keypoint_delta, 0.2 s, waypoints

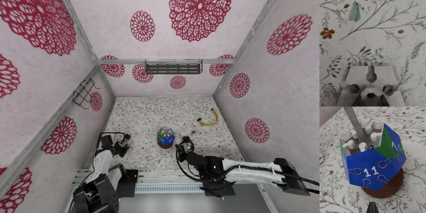R 111 659 208, -56 45 70, 83 28 48, 0. L -252 776 241, 31 84 45, 82 1 -58, 22. Camera 799, 0 77 64, 100 0 0

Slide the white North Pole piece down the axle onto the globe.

R500500501501500500501500500 L500489501483500510518501486
